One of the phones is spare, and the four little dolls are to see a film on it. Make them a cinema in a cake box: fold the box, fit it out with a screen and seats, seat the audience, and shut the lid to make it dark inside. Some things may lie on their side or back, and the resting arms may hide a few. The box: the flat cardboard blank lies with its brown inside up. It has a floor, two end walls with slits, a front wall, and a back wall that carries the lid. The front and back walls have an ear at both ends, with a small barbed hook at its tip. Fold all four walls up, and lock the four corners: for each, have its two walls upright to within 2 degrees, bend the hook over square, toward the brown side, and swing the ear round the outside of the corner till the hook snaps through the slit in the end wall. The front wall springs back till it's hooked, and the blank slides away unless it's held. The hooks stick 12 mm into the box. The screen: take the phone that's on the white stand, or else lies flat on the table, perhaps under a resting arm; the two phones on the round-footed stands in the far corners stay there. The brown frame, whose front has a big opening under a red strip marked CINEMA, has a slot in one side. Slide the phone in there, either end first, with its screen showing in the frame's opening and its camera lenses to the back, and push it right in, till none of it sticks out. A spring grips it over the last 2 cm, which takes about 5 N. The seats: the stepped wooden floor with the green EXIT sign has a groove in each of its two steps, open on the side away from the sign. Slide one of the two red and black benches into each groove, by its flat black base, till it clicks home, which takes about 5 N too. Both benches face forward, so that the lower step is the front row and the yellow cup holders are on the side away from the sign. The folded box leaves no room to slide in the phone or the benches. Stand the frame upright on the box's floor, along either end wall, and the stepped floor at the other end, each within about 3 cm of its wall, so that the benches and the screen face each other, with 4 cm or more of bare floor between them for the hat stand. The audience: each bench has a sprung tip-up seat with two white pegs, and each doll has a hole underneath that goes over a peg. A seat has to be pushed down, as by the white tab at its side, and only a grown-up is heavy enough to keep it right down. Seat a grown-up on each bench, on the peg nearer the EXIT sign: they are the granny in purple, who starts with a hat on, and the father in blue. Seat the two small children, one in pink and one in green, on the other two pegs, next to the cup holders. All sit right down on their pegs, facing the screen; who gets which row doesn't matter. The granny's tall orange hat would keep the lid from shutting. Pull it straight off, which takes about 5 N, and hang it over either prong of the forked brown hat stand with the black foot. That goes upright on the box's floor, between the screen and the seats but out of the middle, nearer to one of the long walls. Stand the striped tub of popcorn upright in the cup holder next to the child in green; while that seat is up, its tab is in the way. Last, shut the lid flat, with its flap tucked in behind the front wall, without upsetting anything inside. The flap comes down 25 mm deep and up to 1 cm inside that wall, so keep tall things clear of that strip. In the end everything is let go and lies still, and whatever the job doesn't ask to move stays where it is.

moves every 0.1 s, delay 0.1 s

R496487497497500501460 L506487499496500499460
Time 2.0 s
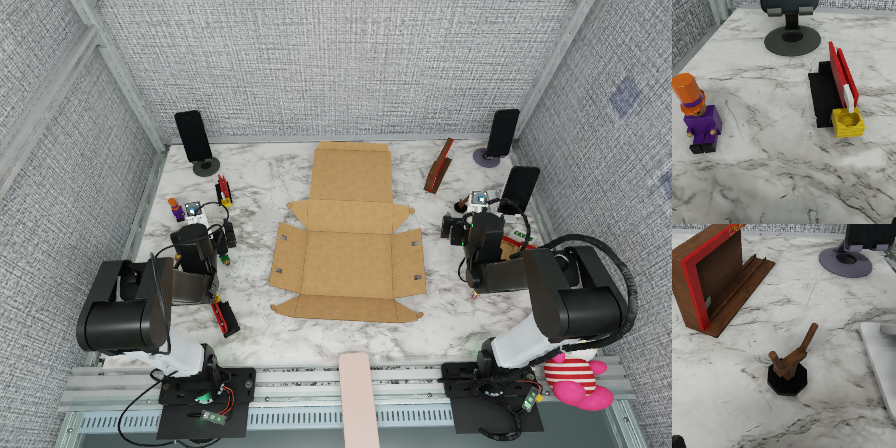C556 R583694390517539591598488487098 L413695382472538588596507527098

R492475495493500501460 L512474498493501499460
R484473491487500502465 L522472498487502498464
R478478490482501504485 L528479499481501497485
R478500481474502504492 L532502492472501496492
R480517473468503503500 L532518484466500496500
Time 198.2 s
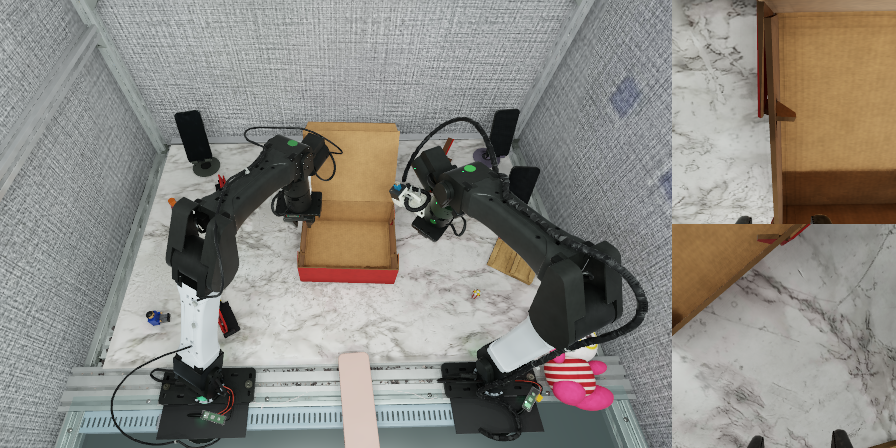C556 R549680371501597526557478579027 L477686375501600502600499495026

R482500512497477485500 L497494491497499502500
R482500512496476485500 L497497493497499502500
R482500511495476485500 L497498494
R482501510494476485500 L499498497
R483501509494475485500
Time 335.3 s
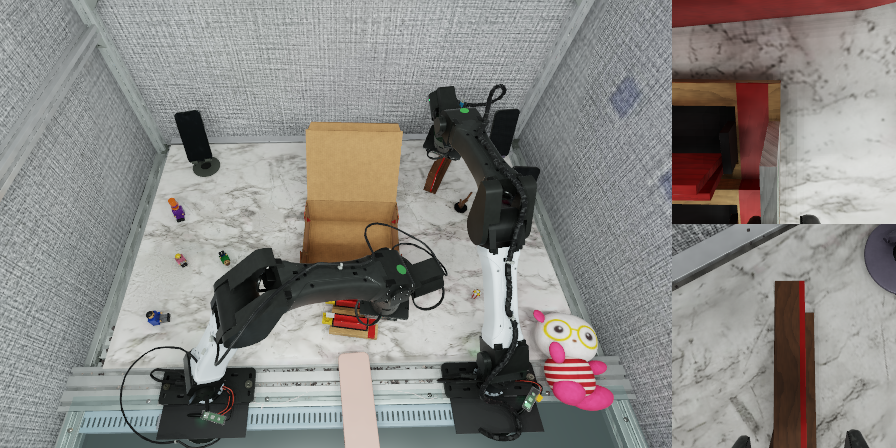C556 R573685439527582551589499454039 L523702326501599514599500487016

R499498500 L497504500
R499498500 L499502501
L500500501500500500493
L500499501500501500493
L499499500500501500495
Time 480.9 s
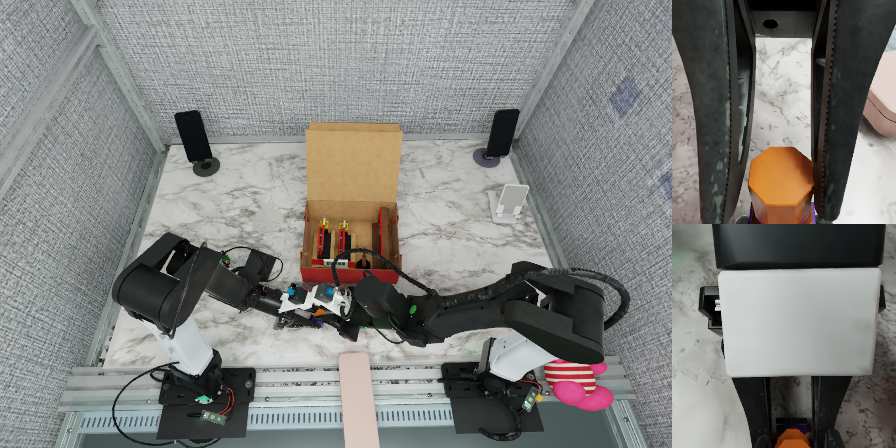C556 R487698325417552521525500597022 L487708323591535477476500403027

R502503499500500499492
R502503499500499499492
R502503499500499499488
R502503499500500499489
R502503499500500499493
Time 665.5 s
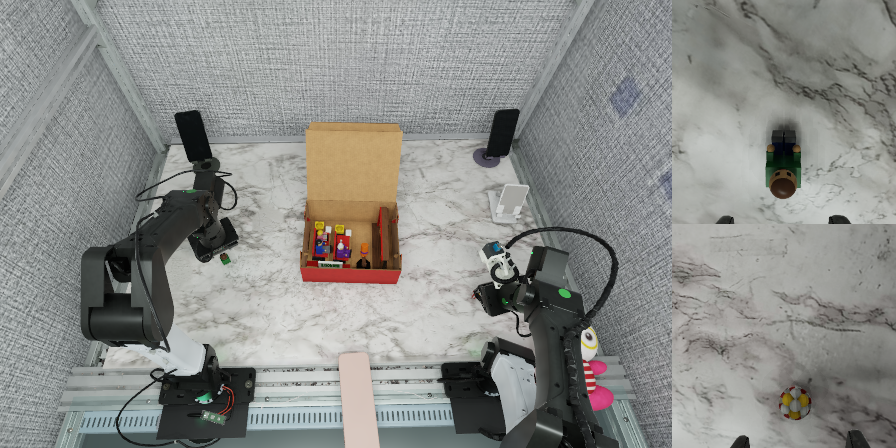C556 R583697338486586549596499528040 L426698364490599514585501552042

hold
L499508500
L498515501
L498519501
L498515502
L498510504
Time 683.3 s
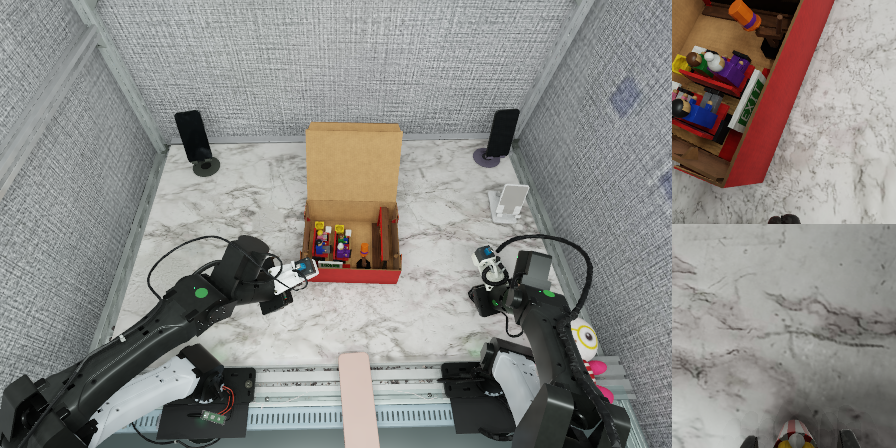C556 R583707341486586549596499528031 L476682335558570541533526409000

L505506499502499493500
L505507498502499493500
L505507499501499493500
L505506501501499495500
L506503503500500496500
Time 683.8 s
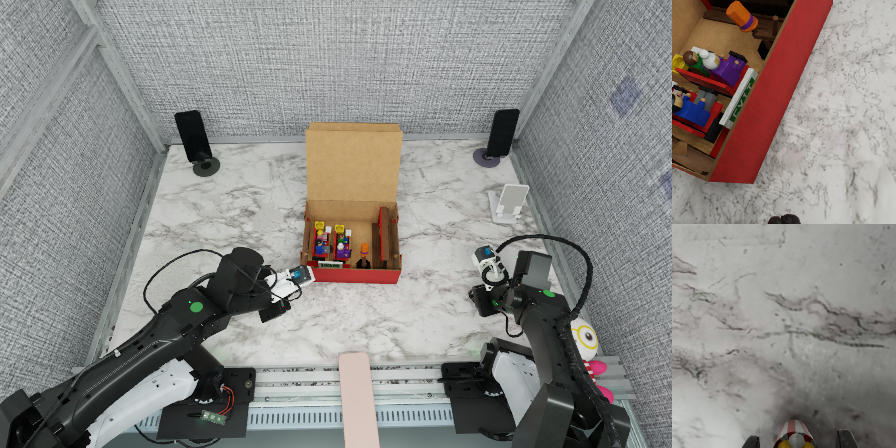C556 R583707341486586549596499528031 L476684333561566543536525410000

R500499500500500500495 L506502504501500496500
R500499500500500500495 L506502504501500497500
R500499500500500500494 L505502503500500497500
L505502503
L505501503
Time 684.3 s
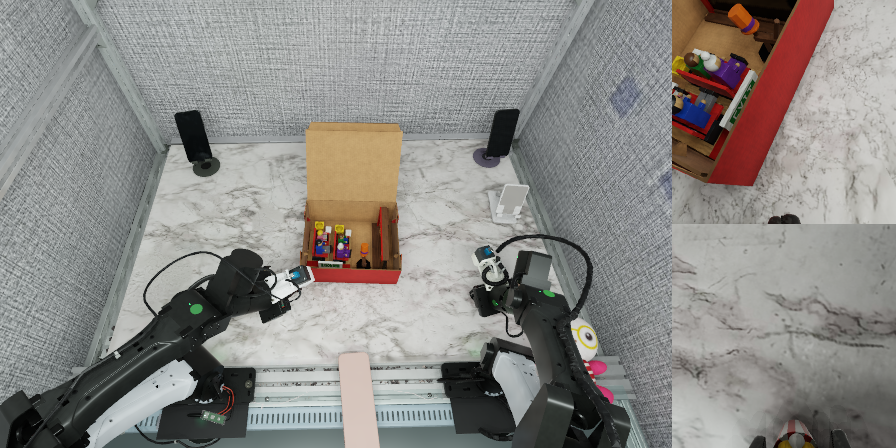C556 R583707341486586549596499528025 L476684333562565544537526411000

L504500502
L503501501
hold
hold
hold
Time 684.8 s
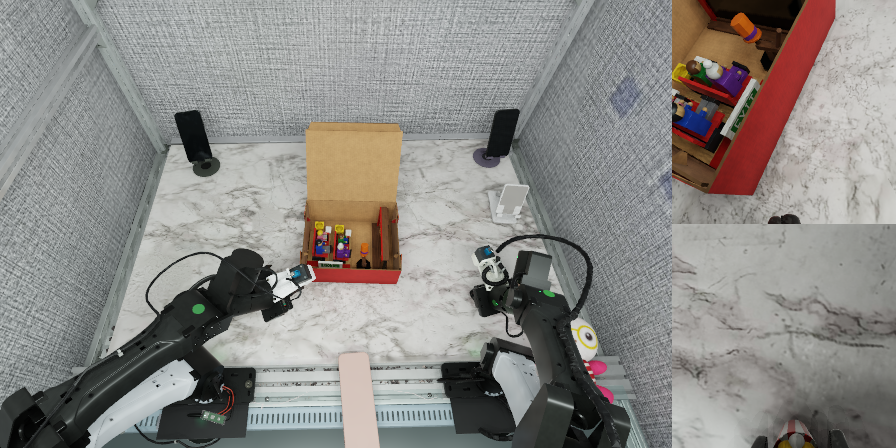C556 R583707341486586549596499528024 L478684334564563544537525411000

R500500500500500500495
R500500500500500500495
R500500500500500500494
R500500499500500500494
R500500500500500500495
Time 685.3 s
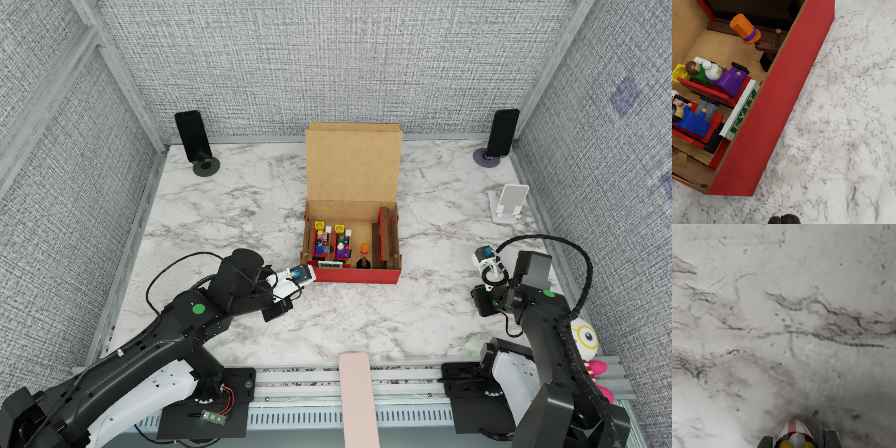C556 R583707341486586549596499528019 L478684334564563544537525411000

R500500499500500500495
R500500499500500500507
hold
hold
hold
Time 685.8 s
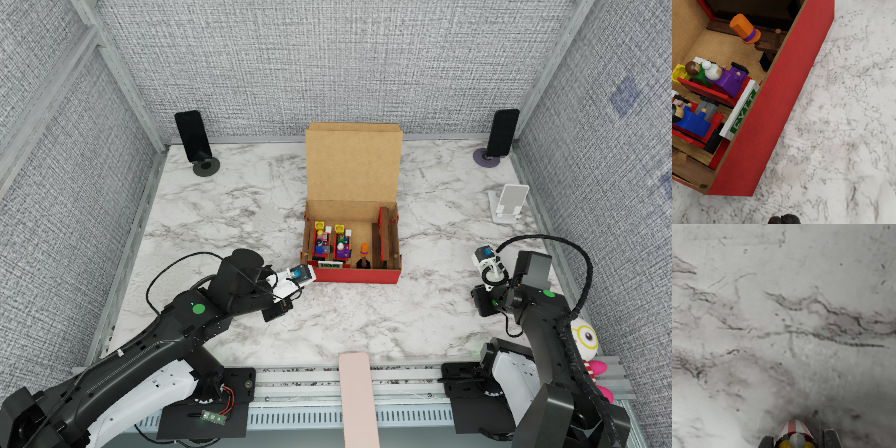C556 R583707341486586549596499528019 L478684333564563544537525411000

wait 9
R498485500
R496469501
R482451509500503500500
R470440519502505500500
R461440522501509500500
R464443522500515501500
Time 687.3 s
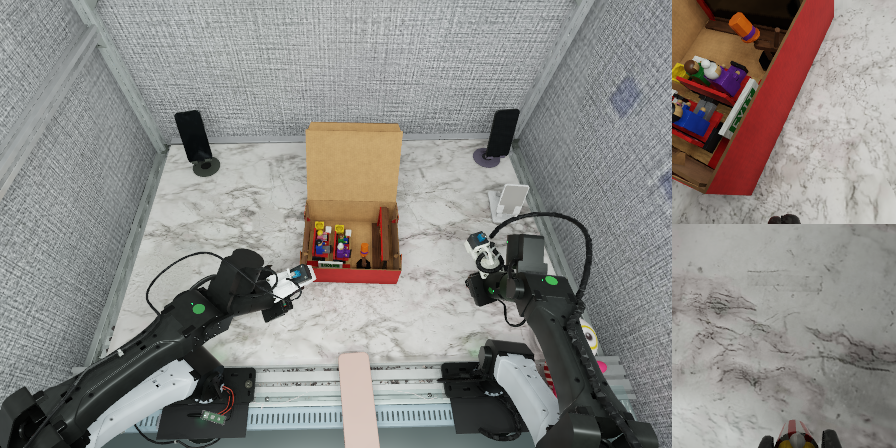C556 R572690344483586548594499535019 L478684333564563544537525411000

R463451526499519501500
R461456530500520501500
R462469531502519501500
R466478530504518501500
R468483529506516501500
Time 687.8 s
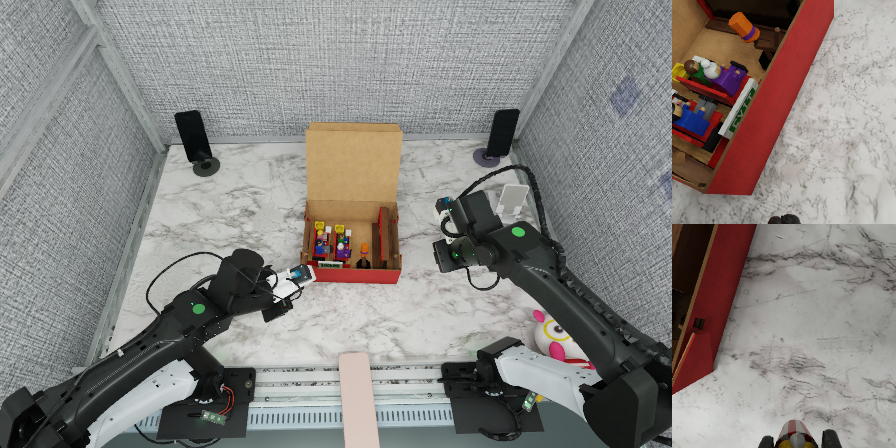C556 R555678352488589543596500526019 L478684333564564544537525411000

R476485525506513502500
R473485527507512503500
R468486529507511503500
R459486532508509503500
R466487528508508503500
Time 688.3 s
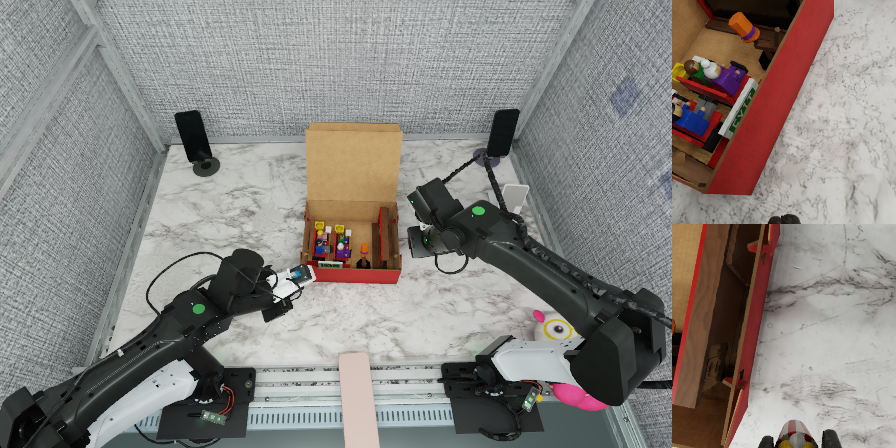C556 R543677359495590543599498516019 L478684333564564544537525411000

R467487528508508504500
R465486530508508504500
R457486533508508504500
R465490527507507503500
R467495525507507503500
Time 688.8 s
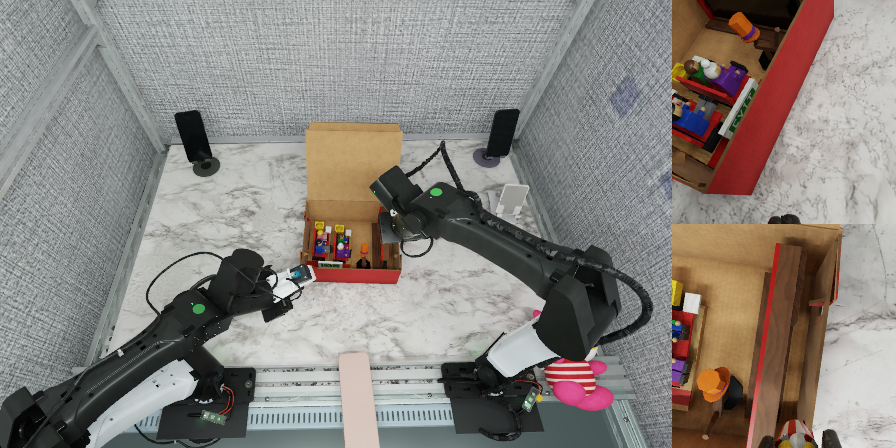C556 R530677367497590544599498511019 L478684333564564544537525411000

R467498525507508503500
R460500529507508503500
R466499525507507503500
R468504524507507503500
R469507524507507504500
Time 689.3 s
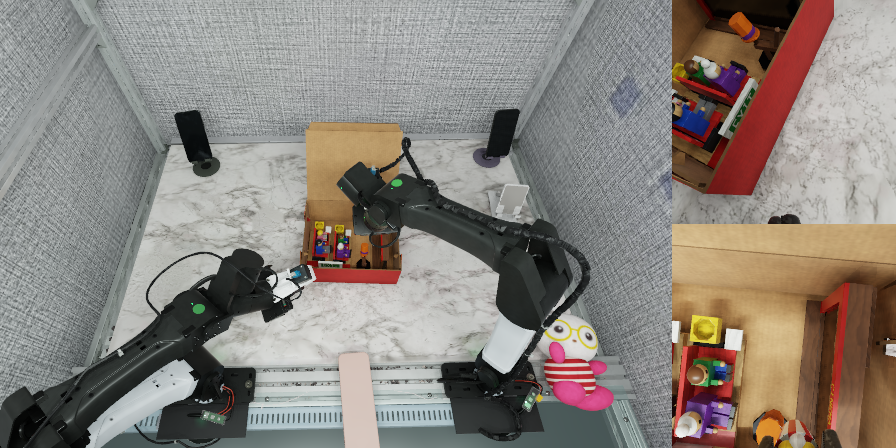C556 R518681373500590544600497506019 L478684333564564544537525411000

R464511527507507504500
R468509524507506504500
R471507523508505504500
R474503521508505504500
R475501521508505504500
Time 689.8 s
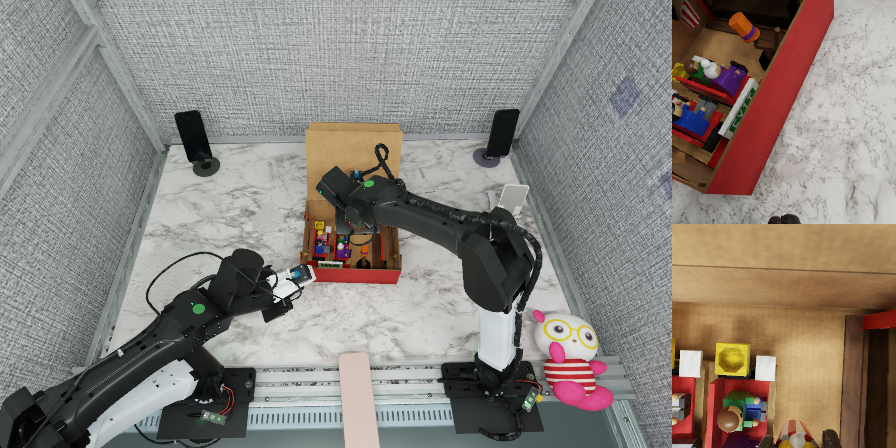C556 R509689378503590544600497501019 L478684333564564544537525411000

R477501520508505504500
R480500517507504504500
R483499516507504503500
R483497516507503503500
R484497515507503503500
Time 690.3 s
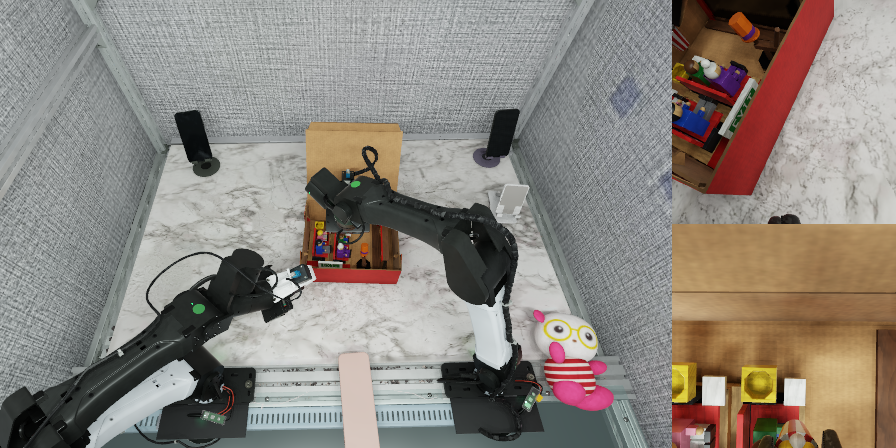C556 R504692381503589545600497498019 L478684333564564544537525411000

R485498514507503503500
R486499514507503503500
R486497513507503503500
R488495513507502503500
R489493512507502503500
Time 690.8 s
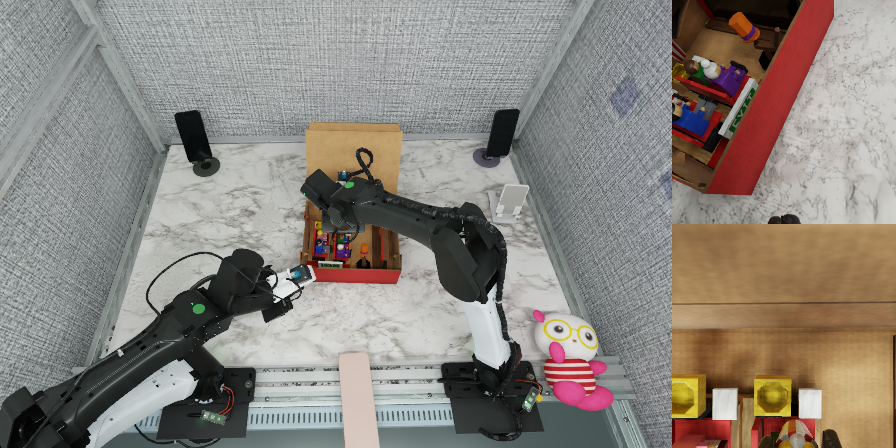C556 R501694383504589545600497497019 L478684333564564544537525411000

R490492512507502503500
R491492512507502503500
R491493511506502503500
R492495509505501502500
R495497506504501501500
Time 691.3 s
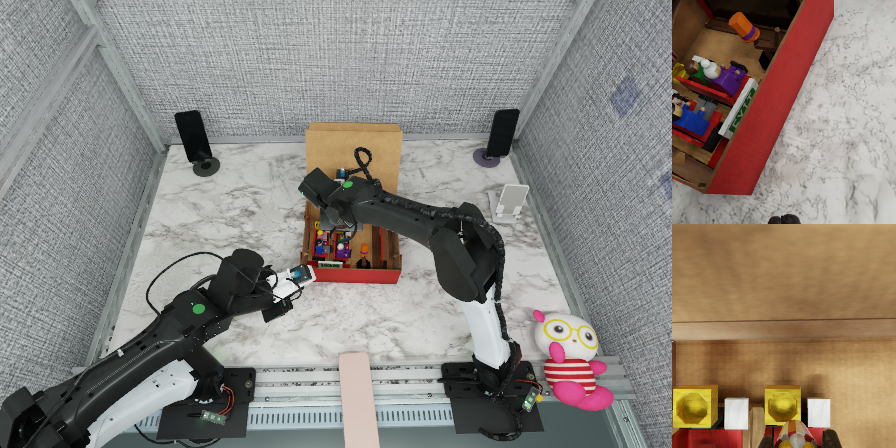C556 R500693385503587549600499496019 L478684333564564544537525411000

R498499503
hold
hold
hold
hold
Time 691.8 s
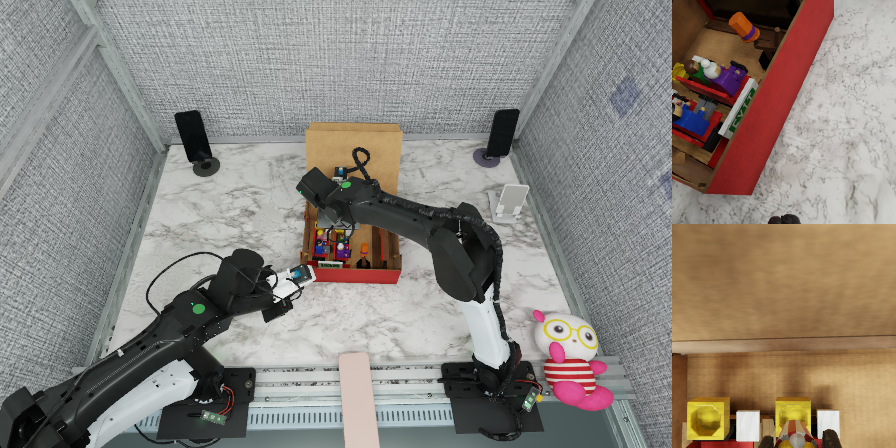C556 R499692386503586551600500495019 L478684333564564544537525411000

hold
R501505499
R500509499
R500512499
R502512498
R503514497
R503515497
R502516497
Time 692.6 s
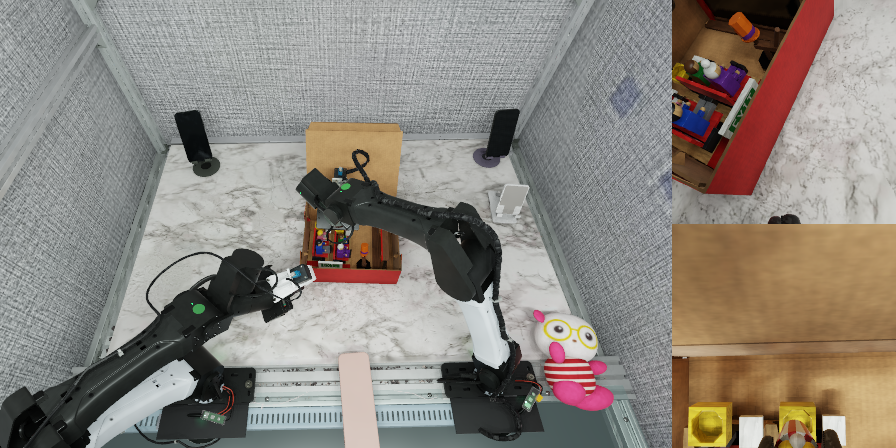C556 R498694386502585552600501495019 L478684333564564544537525411000

R502516497
R502513497
R502510497
R503508497
R503508497
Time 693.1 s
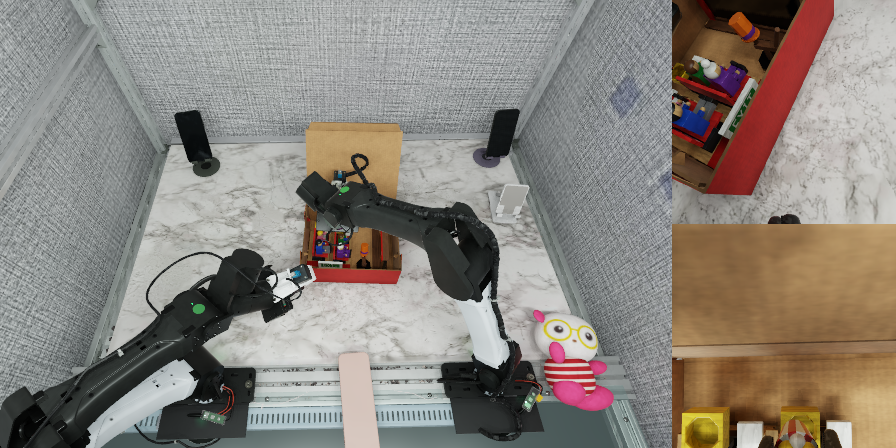C556 R498696387502585552600501495019 L478684333563564544537525411000

R504507496
R504508496
R503506497
R501503498
hold
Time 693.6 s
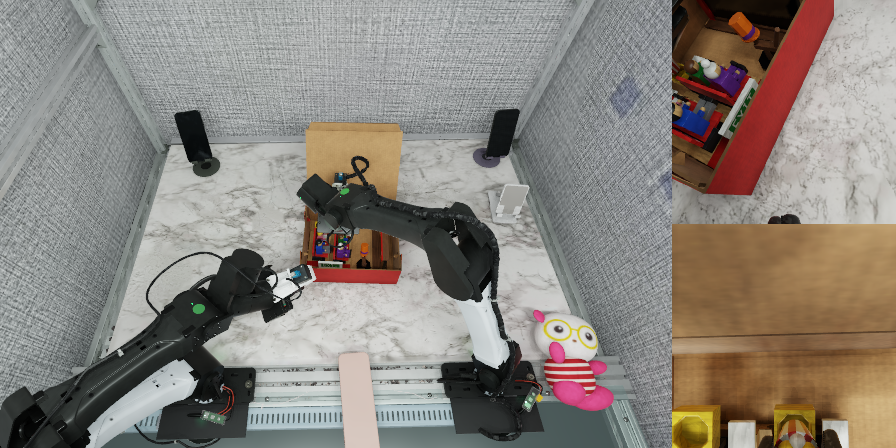C556 R499698386503586551600500495019 L478684333563564544537525411000

hold
R500502499
R501503500
R500504500
R500505500
R500505501
R500506501
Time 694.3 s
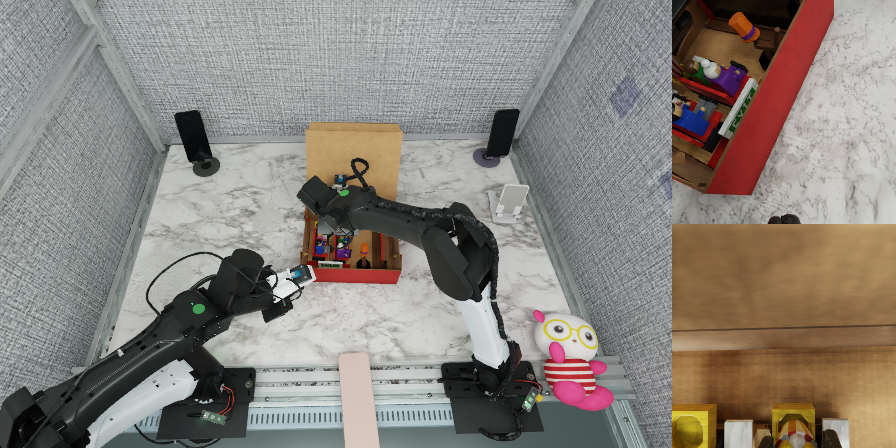C556 R499699385503586551600499495019 L478684333563564544537525411000

R499507501
R499508501
R499506501
R500503501
R500502500
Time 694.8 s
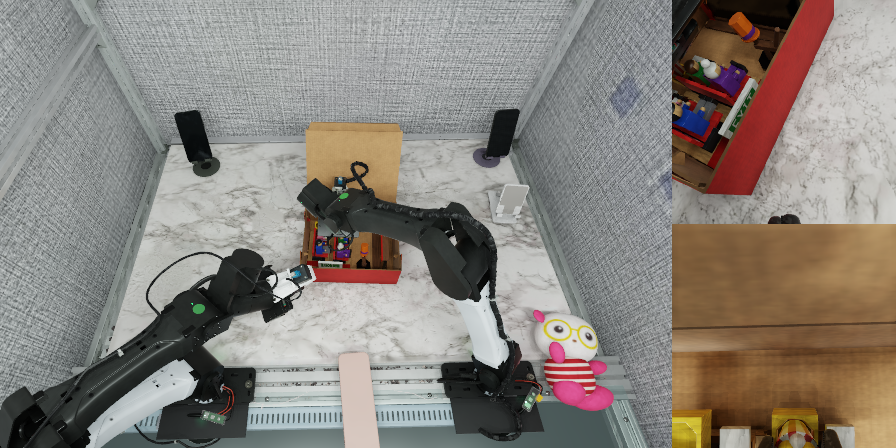C556 R499701386503586551600499495019 L478684333563564544537525411000

R500502500
R500503500
R500502500
R500502500
R500502500
R500502500
R500502500
R500502500
R500502499
R500502499
R500502500
R500502499
R500502499499500500514
R500502499499500500509
hold
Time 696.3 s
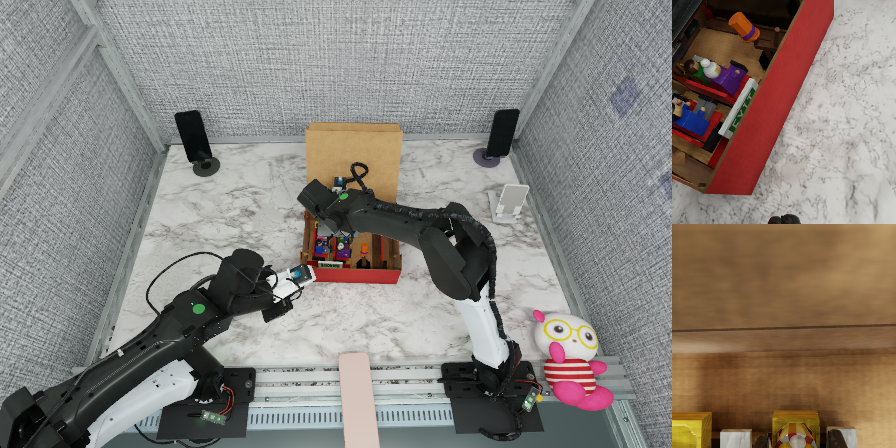C556 R499702386503586551600499495026 L478684333563564544537525411000

R499495500
R499492501
R499492501
R499492501
R499478500
R500464500
R499451501
